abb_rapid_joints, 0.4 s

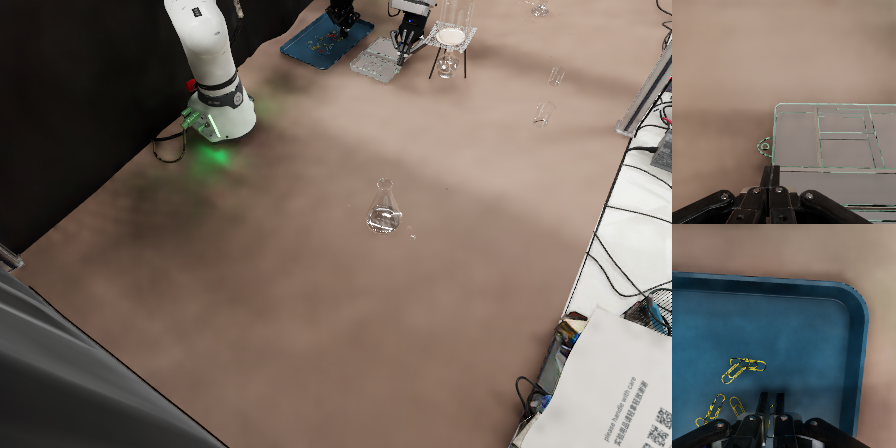R joints 59 32 24 -124 -29 152 16, 39 26 17, 1 0 -100, 100 -1 1, 8. L joints -68 34 6 -118 -112 159 134, 300 -39 28, 0 -64 -77, -100 1 0, 2. Camera 845 -1142 900, -36 44 -82, 83 55 -7
T_ROB_R: MoveAbsJ [59.3,32.0,24.4,-124.3,-29.1,152.2,15.5], vmax, fine, tool0;
T_ROB_R: g_MoveTo 7.9;
T_ROB_L: MoveAbsJ [-67.6,34.4,5.6,-117.8,-112.5,158.8,134.4], vmax, fine, tool0;
T_ROB_L: g_MoveTo 2.1;

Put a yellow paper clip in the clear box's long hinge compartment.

T_ROB_R: MoveAbsJ [56.8,29.6,27.3,-125.0,-27.1,150.0,11.4], vmax, fine, tool0;
T_ROB_R: g_MoveTo 7.4;
T_ROB_L: g_MoveTo 0.0;
